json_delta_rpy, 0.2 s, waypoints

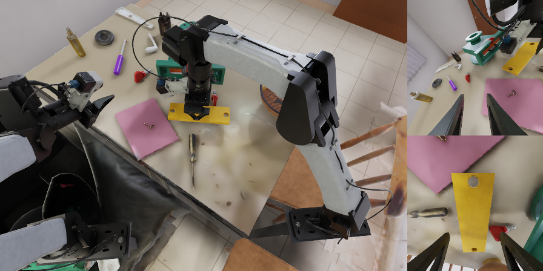R 351 12 79, 3 1 -100, 99 -15 3, 85. L 345 257 161, 74 -60 -31, -67 -62 -40, 39. Camera -26 46 605, 46 -7 -89, -8 -100 4

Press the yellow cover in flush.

{"right": {"position": {"x": -3.3, "y": -2.2, "z": -4.9}, "rotation": {"roll": -0.3, "pitch": 0.9, "yaw": -0.4}, "grip": 0.93}, "left": {"position": {"x": 0.0, "y": 0.0, "z": -0.2}, "grip": 0.43}}
